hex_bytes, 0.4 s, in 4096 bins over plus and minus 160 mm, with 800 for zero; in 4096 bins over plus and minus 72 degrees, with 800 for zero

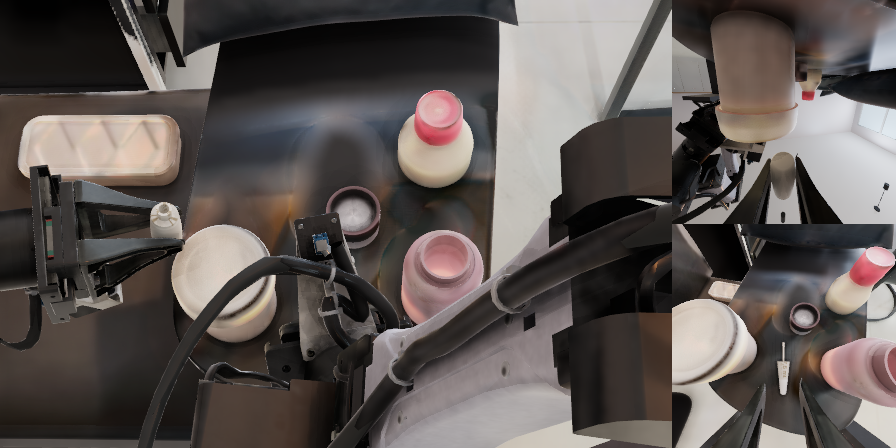R -32 657 213, -12 71 69, 98 -1 19, 33. L -156 601 268, 96 18 20, -21 2 98, 22. Camera 1328, -4 91 41, 100 5 0

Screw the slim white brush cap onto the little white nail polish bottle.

7A183486C7F67F97E59028008008008048017FDFFF
